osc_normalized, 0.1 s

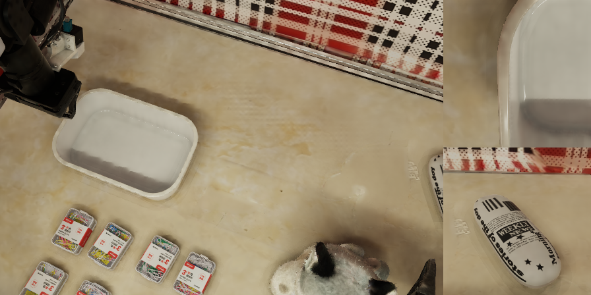R 378 -303 110, 98 -4 -22, -3 -100 5, 90. L 416 387 129, 2 2 -100, -1 -100 -2, 48. Camera 169 -13 787, 38 16 -91, 36 -93 -1

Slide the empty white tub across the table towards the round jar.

[0.000, 0.000, 0.000, 0.000, 0.000, 0.000, -1.00, 0.015, 0.006, -0.001, 0.001, -0.012, 0.003, -0.04]
